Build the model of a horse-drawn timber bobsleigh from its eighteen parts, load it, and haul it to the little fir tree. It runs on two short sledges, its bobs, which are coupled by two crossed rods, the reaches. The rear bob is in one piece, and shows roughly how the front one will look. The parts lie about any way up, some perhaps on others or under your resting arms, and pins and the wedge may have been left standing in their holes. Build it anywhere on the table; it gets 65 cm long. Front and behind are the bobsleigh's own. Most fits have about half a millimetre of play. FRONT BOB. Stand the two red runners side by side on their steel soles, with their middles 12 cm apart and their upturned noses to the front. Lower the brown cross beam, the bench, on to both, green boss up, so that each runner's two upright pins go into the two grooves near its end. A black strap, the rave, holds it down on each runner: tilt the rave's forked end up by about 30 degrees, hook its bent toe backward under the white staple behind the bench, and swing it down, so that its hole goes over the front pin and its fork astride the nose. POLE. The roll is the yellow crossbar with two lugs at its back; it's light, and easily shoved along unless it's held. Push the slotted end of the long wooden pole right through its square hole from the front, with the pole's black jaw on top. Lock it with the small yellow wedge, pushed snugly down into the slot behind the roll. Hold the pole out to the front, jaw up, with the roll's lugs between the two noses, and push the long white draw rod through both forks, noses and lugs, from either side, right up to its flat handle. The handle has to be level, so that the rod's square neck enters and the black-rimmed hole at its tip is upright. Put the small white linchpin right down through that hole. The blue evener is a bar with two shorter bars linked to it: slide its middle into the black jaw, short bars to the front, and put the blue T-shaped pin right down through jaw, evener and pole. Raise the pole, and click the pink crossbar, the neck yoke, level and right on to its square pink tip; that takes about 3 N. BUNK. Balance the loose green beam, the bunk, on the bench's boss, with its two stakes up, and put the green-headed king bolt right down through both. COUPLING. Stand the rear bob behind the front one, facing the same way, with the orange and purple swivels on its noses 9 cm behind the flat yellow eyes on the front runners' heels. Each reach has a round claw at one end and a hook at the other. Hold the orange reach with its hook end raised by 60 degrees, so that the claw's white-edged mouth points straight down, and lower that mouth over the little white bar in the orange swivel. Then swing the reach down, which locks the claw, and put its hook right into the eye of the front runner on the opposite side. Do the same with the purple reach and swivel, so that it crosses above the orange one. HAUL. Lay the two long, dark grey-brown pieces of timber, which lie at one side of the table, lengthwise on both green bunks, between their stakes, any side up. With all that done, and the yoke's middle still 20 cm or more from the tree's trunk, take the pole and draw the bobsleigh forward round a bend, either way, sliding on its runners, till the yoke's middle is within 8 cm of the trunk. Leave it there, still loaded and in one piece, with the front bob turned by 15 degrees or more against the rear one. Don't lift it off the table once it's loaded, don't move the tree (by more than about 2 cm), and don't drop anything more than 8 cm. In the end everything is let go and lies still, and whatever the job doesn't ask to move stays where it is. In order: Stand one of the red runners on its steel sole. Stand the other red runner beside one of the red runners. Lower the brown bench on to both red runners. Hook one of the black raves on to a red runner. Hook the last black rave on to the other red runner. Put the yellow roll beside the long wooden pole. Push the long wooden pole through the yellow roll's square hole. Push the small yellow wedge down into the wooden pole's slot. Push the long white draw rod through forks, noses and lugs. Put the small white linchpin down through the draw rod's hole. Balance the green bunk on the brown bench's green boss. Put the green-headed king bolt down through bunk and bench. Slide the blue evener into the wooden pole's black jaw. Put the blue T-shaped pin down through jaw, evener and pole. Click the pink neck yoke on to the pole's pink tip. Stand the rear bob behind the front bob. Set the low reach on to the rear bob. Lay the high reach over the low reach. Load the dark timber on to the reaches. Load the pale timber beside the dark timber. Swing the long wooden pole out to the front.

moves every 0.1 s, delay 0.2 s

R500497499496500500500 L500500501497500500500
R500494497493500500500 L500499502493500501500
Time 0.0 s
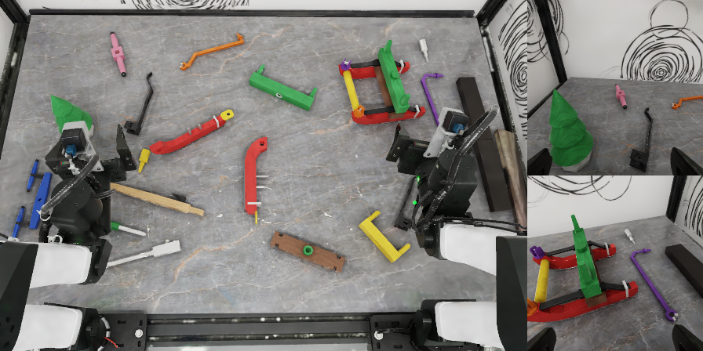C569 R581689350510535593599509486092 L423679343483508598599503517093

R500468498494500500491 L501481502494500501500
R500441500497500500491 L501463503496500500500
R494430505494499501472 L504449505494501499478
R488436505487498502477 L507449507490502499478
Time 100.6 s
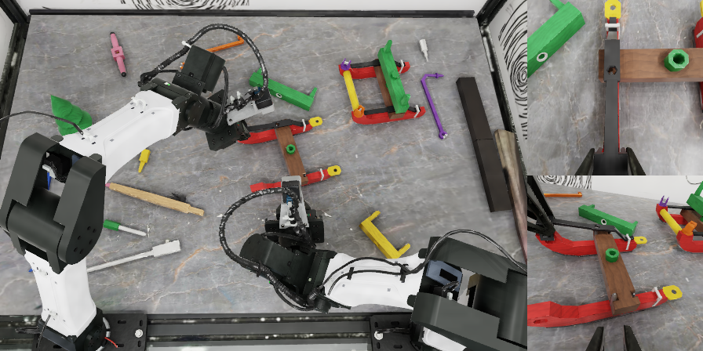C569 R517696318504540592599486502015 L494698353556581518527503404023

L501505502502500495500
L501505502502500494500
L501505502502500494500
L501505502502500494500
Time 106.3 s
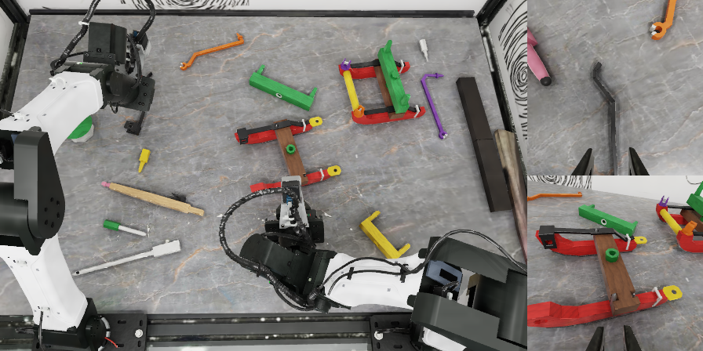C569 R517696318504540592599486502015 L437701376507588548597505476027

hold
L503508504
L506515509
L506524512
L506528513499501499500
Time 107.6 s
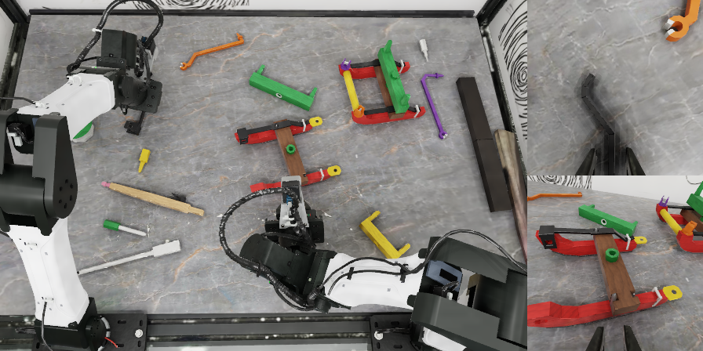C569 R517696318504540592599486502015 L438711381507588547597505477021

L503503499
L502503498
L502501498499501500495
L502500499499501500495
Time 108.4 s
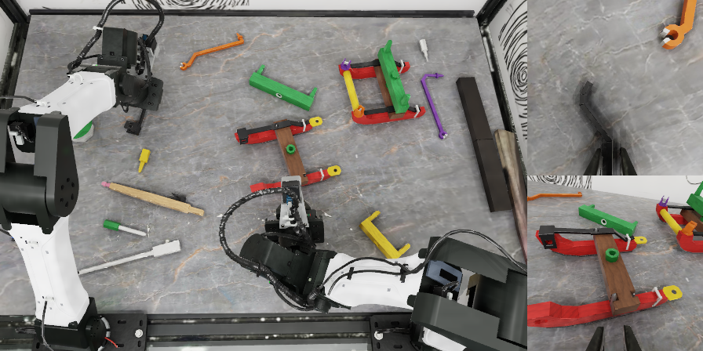C569 R517696318504540592599486502015 L439711382508588548597504476014

L499502498499500500487
L500502498500500500487
hold
hold
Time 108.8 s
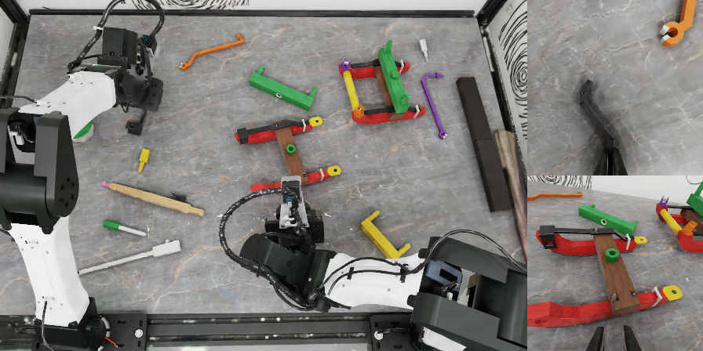C569 R517696318504540592599486502015 L439711382508588547597504476004

hold
hold
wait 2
L499501498
L499501498
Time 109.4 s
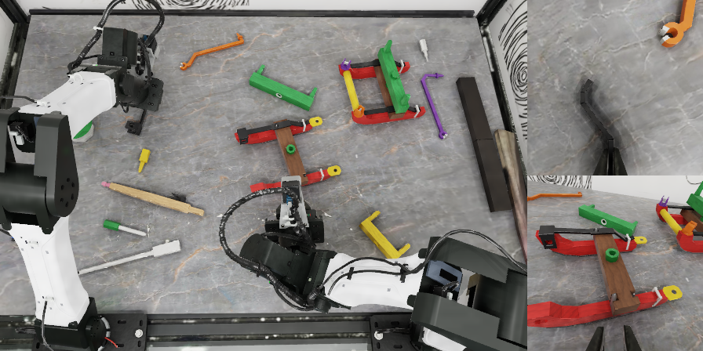C569 R517696318504540592599486502015 L439711382508588547597504476004

L499501498
L499501498
L499501498
R490501500496494491500 L499501498
R480502500491488482500 L499501498
R462496501487479473506 L499501498
R448492502484473467506 L499501498
R443487499483467462516 L502490495498499498498
R442486496482463459513 L504478491496499496497
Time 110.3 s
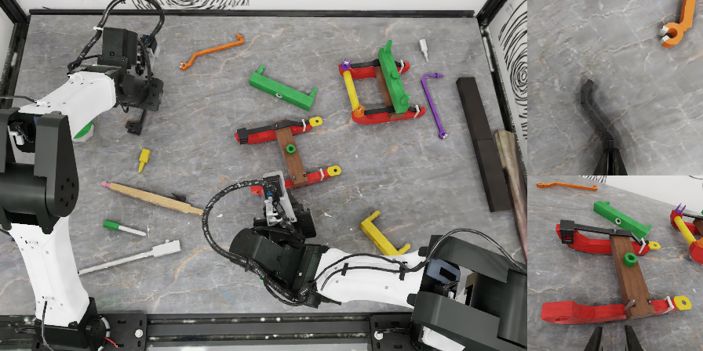C569 R510694319500545589595473514018 L439711382508588547597504476004

R448484491483458457515 L518467470489497487497
R451482487483455456508 L530456451483494478497
R458479482484452457500 L541447433478491470497
R461476479485450458500 L546445422474488466497
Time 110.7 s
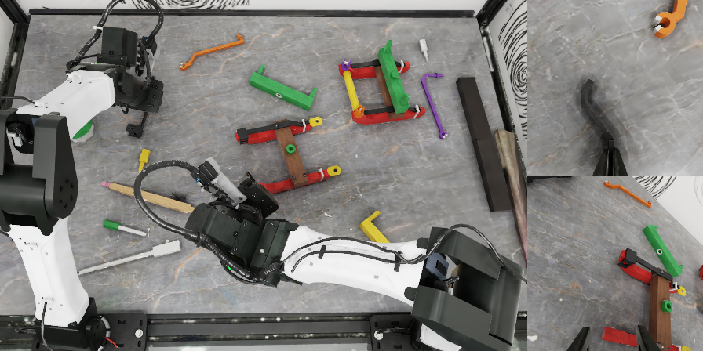C569 R490685321488559580572449548038 L441710378513590541597497477004

R470473474487448461500 L545450412468486466497
R475472471488447462500 L543455408464485466497
R484471466489446465500 L539455407462484468497
R488470463489445468500 L537452407461484470497
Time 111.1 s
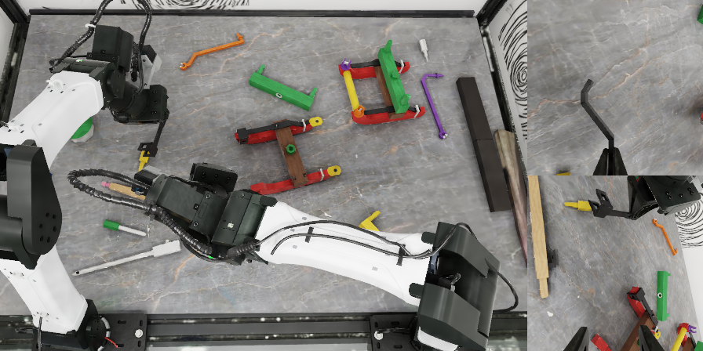C569 R475672318477572565523439576040 L453696358537590524593465491004

R496470459490445472500 L531452417464486474497
R500469458491445475500 L527454426467487477497
R503472461494451480500 L520463442473490482497
R503474465496456485500 L515470454477492485497
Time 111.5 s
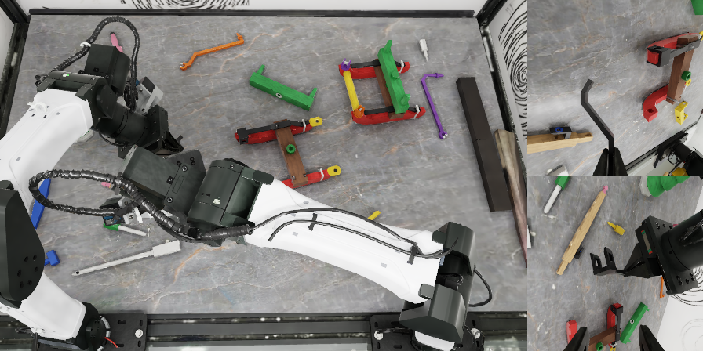C569 R468657310468582547469444577040 L463685334558582503580443518004

R504496476496469488500 L510478469484494490497
R503514485495479490500 L507484479489496493497
R503521491495488492500 L505487485493498495497
R502518494496493494500 L504488488494499496497
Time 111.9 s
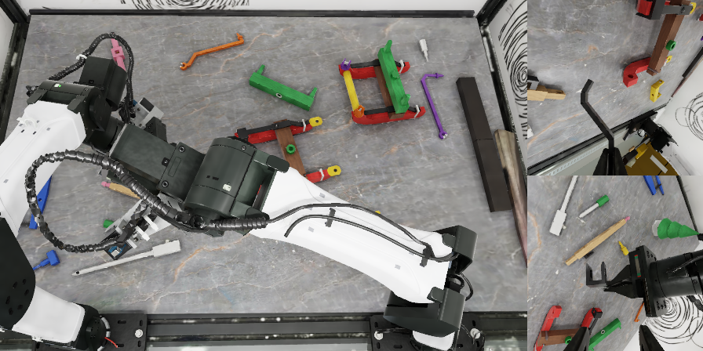C569 R467647304462586533437450559040 L467679324567574494571438533004

R501512495496495496500 L503488489495499497497
R501507496497497498500 L502489489496499497497
R501507496496498498500 L502490492497499497497
R502507496497498498500 L502492495
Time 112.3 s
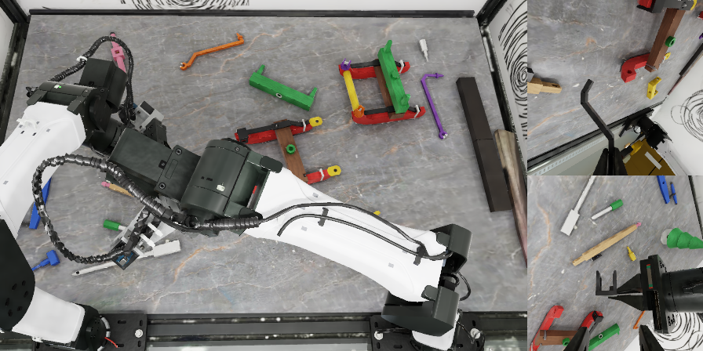C569 R468650302464588530431453555040 L467678322568573493570438536004

R502506497497499498500 L501497497
R502505499
R501503500
hold
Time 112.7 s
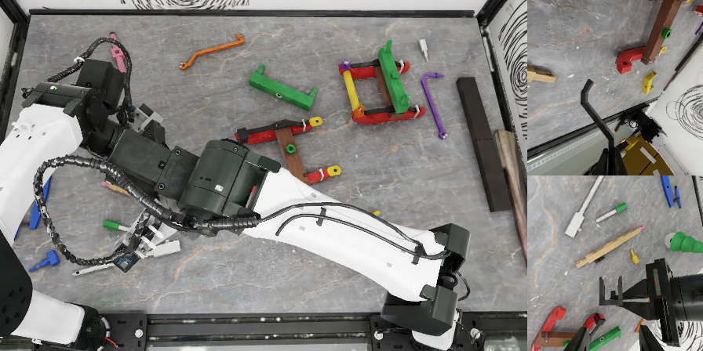C569 R468652301464589527430455555040 L468675320570571492568437538004

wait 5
R495506502500500501500
R490513504500499502500
R488520506
R486523507
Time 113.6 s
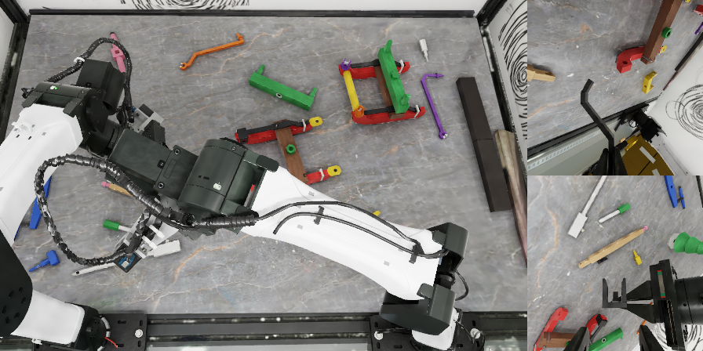C569 R468653301465590526429457556040 L468675320570571491568437538004

R486518506501500502500
R487514506
R490507504
R493503502
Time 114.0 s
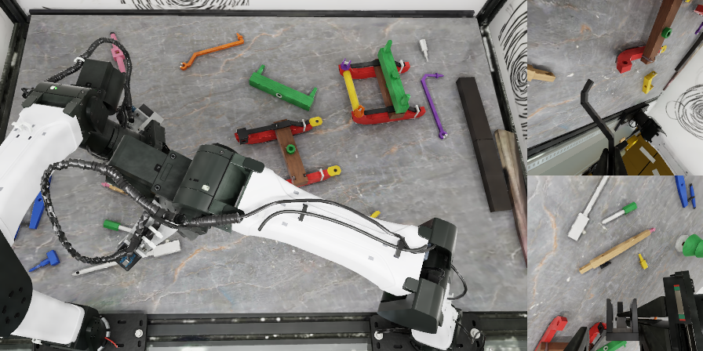C569 R466661303466591525429458556040 L468675320570571491568437538004

R495500502
R496499502
R496499501
R497499501
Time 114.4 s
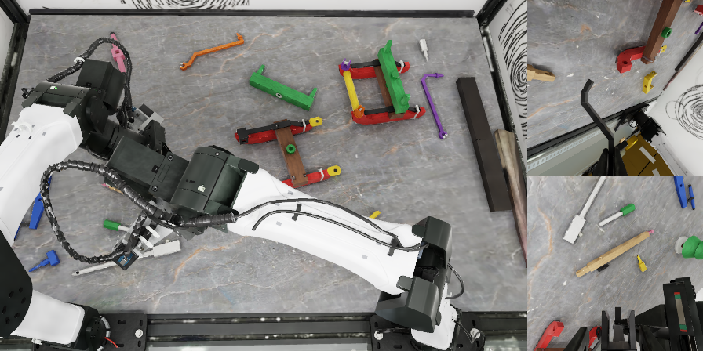C569 R465662303466590525429457556040 L468675320570571491568437538004

R497500501
R498500501500500501492
R499499500500500500492
R500500500500500500495
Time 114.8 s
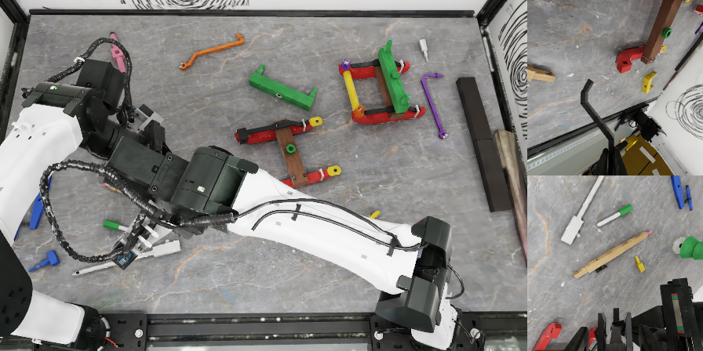C569 R464662304465590526430456556038 L468675320570571491568437538004

hold
hold
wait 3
R500499500500500500481
R500499500500500500481
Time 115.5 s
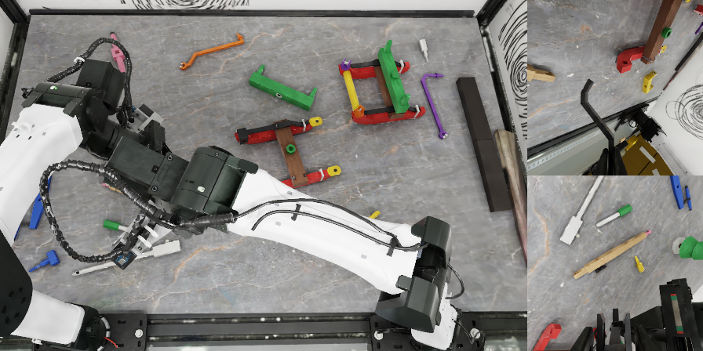C569 R464662304465590526430456556033 L468675320570571491568437538004

R500499500500500500490
R500499500500500500491
R500499500500500500491
R500499500500500500491
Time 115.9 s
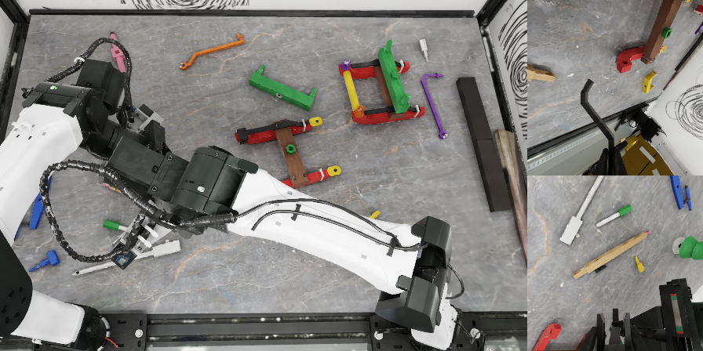C569 R464662304465590526430456556023 L468675320570571491568437538004

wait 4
L500500500500500501514
L500500500500500501512
L499500500500500501509
hold
hold
hold
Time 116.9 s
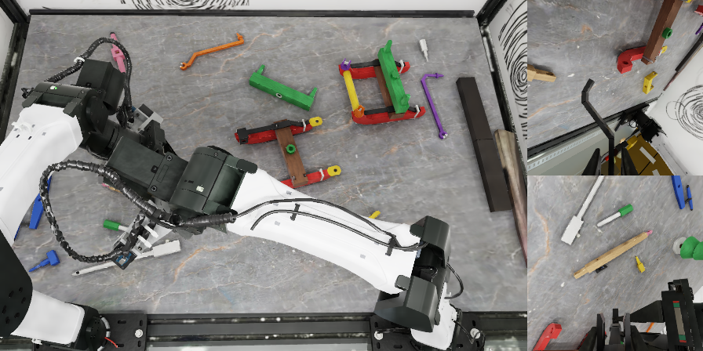C569 R464662304465590526429457556023 L468676320570571491568438538016

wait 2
R509500510499507499490 L492491500500501499500
R517501520499515498490 L483483499500502499500
R532500537498527497490 L479479508507507498500
R542499550497536496490 L478480515512510496500
R553498559498544495490 L492498527522521494500
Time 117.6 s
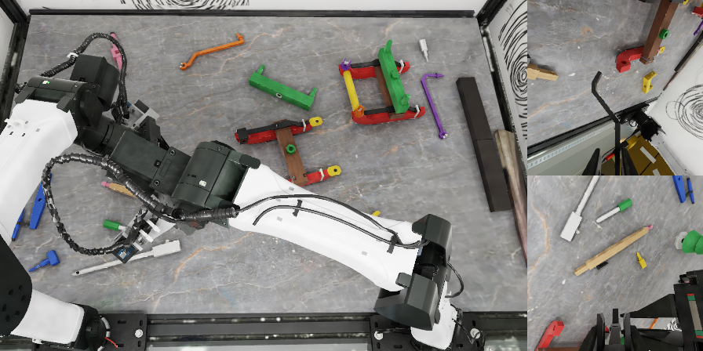C569 R466662306467591527433458561023 L465672322570571493568437537016

R561498561498548494490 L505513535529530492500
R570501555498549492490 L516526541535536490500
R575503548497549491490 L522530545540538488500
R575515534494542486490 L525531545544538486500
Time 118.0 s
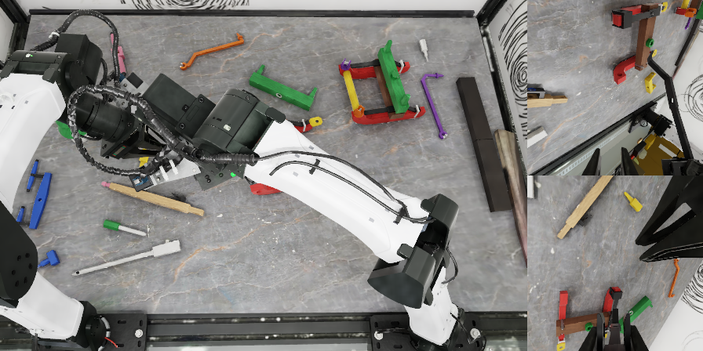C569 R480660326482592535463460584023 L461672331570571494571431513016

R571527522490535482490 L526530546546538485500
R545545491483513478490 L526532544546537485500
R519557465477495476490 L526535542545536485500
R502556452476484479490 L525532534541532486500
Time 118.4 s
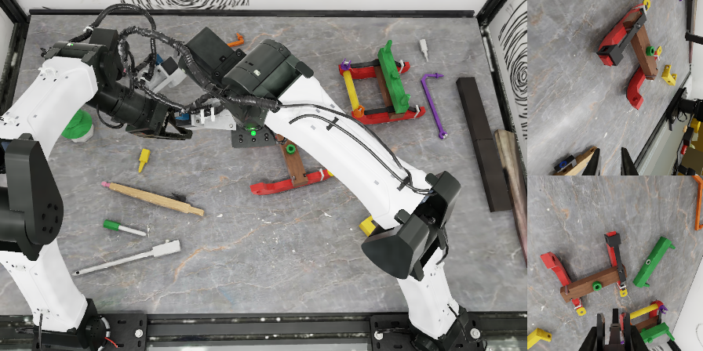C569 R500663339506594532495468595023 L467685345574567492560429464016

R494552448477479482490 L522529529537528486500
R499542459482484486490 L518520521529522488500
R505533472487489490490 L515513517524517489500
R507521483491494493490 L511504510516511491500
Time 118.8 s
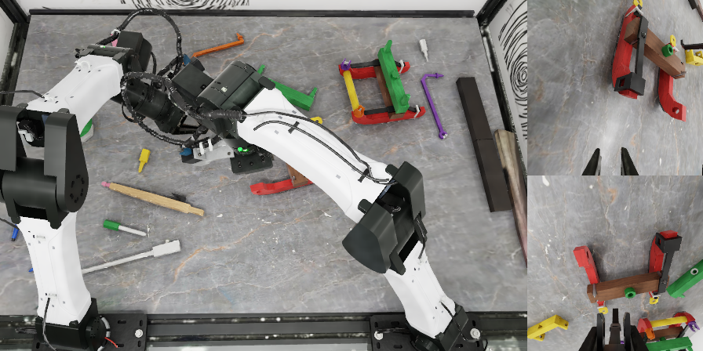C569 R500679329520597516481488597023 L473698354577563491538443428016

R507513490494496495490 L509498505511507493500
R504507492496497497490 L507496503507505494500
R504507492496498497490 L506496502505504494500
R504507492496498497490 L506496502504503494500
